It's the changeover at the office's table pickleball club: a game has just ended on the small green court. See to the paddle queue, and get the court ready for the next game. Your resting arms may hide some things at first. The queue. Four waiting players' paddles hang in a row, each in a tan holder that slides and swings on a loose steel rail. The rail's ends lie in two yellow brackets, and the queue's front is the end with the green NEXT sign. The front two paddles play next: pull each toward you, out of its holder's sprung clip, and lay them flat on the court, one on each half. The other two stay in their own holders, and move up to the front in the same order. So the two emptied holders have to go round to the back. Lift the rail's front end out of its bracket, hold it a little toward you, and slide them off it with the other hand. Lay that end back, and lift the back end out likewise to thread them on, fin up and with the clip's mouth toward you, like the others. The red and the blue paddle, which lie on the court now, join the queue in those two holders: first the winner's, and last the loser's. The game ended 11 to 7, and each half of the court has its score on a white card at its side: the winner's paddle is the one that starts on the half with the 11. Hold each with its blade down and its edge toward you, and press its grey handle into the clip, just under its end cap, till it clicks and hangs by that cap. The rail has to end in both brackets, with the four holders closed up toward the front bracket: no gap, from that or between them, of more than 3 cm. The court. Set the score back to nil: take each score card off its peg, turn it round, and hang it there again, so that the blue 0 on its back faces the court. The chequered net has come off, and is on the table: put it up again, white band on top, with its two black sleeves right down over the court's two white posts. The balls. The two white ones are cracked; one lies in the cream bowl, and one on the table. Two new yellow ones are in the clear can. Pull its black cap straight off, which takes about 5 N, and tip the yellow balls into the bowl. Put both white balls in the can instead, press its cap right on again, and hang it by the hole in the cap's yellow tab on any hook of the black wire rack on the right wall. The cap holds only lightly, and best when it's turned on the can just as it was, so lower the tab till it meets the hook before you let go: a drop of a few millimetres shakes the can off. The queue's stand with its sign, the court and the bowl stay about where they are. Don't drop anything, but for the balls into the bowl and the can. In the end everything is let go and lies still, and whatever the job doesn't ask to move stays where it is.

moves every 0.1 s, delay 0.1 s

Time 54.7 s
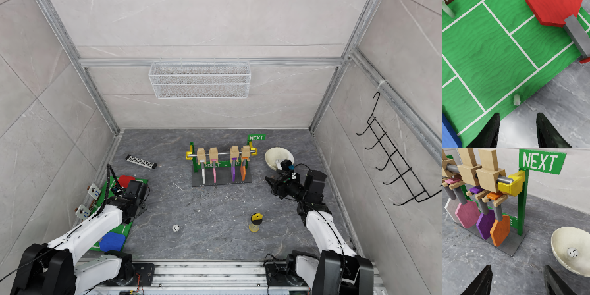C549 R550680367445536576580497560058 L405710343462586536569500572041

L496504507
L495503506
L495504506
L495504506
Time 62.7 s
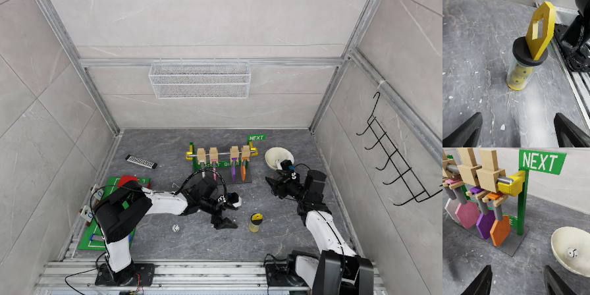C549 R550680367445536576580497560058 L516705331585549483492479402079

L516475499512509482500
L510480499508507487500
L507486497506506491500
L506489497504505493500
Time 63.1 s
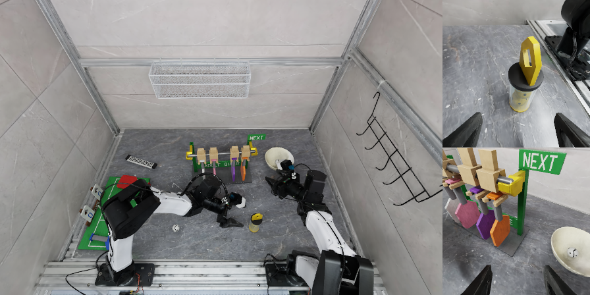C549 R550680367445536576580497560058 L523701331591537480481494402080

L505492498503504494500
L503495498502502496500
L502499499
L500502499
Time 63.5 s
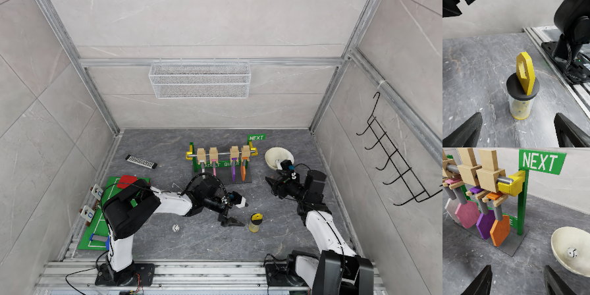C549 R550680367445536576580497560058 L524698331592532478478498403080

L499504499
L499504499
L499503499
L499503499
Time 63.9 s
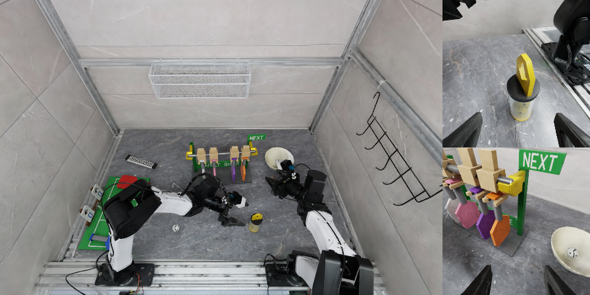C549 R550680367445536576580497560058 L525698331592532478477499403080

L499503499
L499503500
L498503500
L498503500
L499503500
L499503500
L499503500
L499503500
L499502500
L499502500
L499502500
L501503498
L504504497
L504504497
L506503497500499500500
L507501498
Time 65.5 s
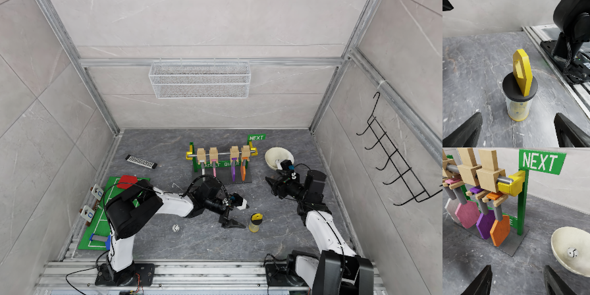C549 R550680367445536576580497560058 L525700330592533478477497403080

L507499499
L508498499501498498500
L509498500501497498500
L509497500502498497500
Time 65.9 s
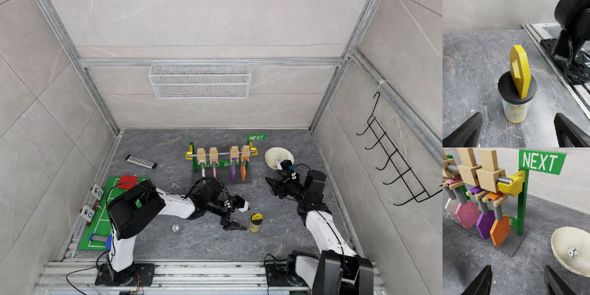C549 R550680367445536576580497560058 L527701328591534478478496402080

L509497500502498497500
L509497501502498497500
L508496502502498497500
L509496502502499497500
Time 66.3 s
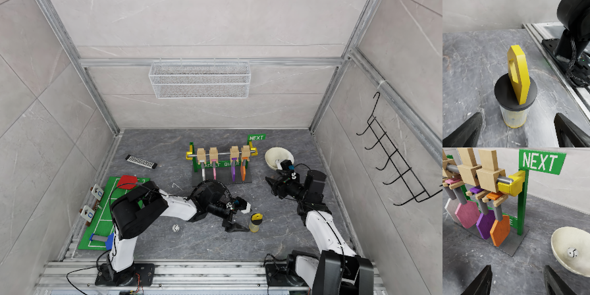C549 R550680367445536576580497560058 L529703327592534480480496402080

L511496502502499497500
L511495502502499497500
L513493503502500496500
L514490504503500495500
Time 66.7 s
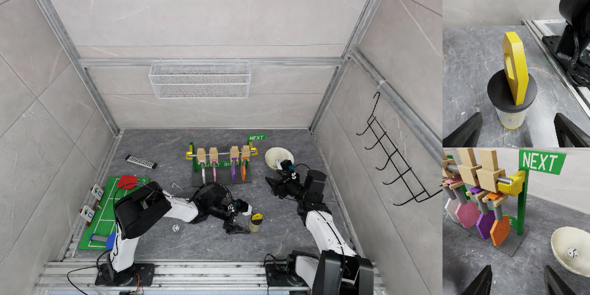C549 R550680367445536576580497560058 L529706326591536480480495402080

L514488506503499495500
L516487505503499495500
L517487505504499494500
L516486505504500494500
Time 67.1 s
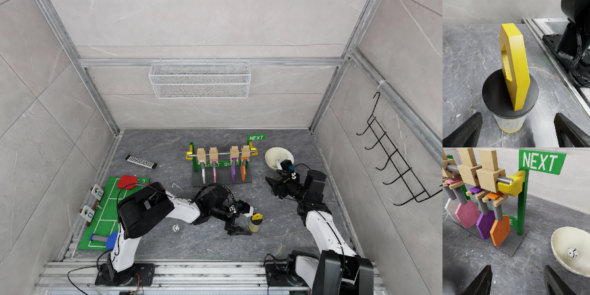C549 R550680367445536576580497560058 L531707325591536480480494402080

L515487505504500494500
L516487506503500495500
L516487506503499495500
L513487505503499495500
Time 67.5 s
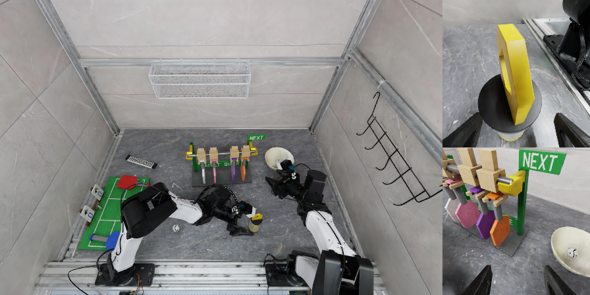C549 R550680367445536576580497560058 L533708325591536479480495402080

L510487505503499495500
L509486506503500495500
L509486506503500495500
L509486506503500495500
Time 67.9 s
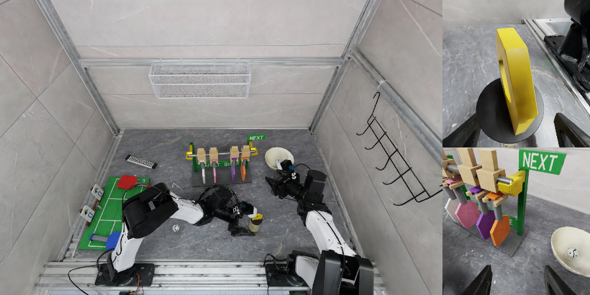C549 R550680367445536576580497560058 L534708325591536480480495402080

L507487505503500495500
L504491503502500496500
L502496502
L501498501
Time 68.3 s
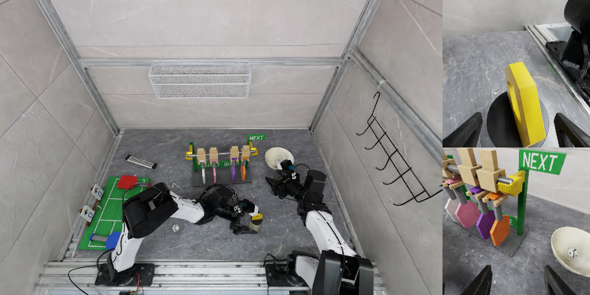C549 R550680367445536576580497560058 L536705326593533481480498402080

hold
hold
hold
L500500500500500501460
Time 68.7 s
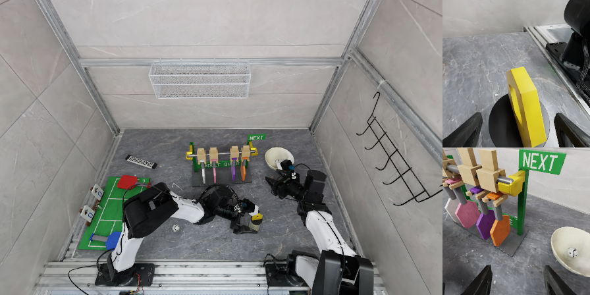C549 R550680367445536576580497560058 L536704327593532481480499402080

L500500500500500501460
L499500500500500501460
L499502500499500501460
L499502499499500501460
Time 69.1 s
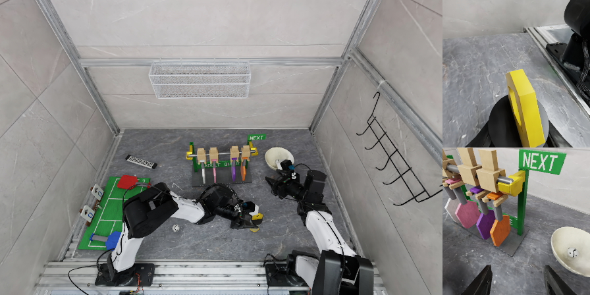C549 R550680367445536576580497560058 L537704327593532481480499402042

L499502499499500501460
L499502499
L498492500500499501490
L497481501499498501490
L487479507499487501490
L477478513500476500490
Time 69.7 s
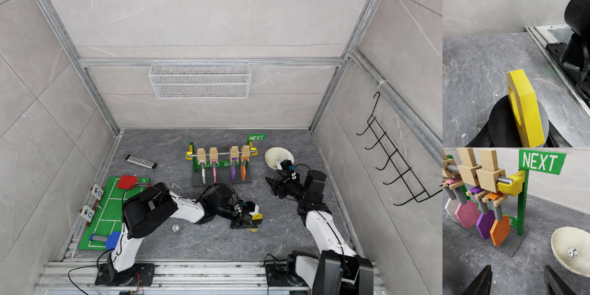C549 R550680367445536576580497560058 L536704327593533482482497402042

L468479520501464498490
L467479526503457495490
L467478532504453494490
L465478537505450493490
